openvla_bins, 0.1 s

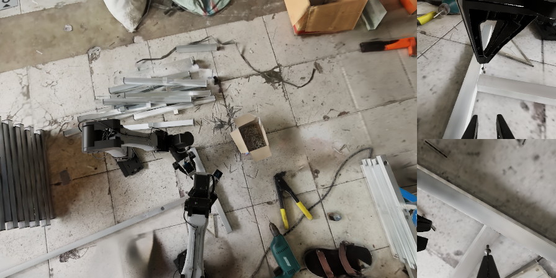R -15 218 1059, 8 0 100, 81 58 -7, 1. L -63 158 1090, 50 82 29, -83 54 -11, 21. Camera 1169, 0 -19 -98

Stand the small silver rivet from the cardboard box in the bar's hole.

127 128 129 128 128 128 0 128 128 128 128 128 128 60
